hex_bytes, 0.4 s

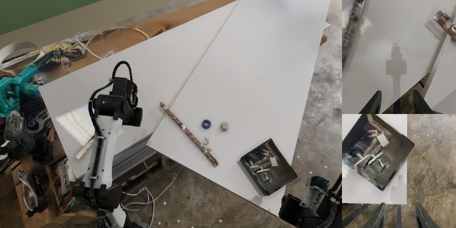R 370 644 59, 24 85 47, 88 1 -47, 42. L -151 677 371, 7 94 34, 99 -2 -14, 43. Camera 970, 0 86 50, 100 0 0

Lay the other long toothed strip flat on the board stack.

8008008008008008008C479BA6280989F87A676883
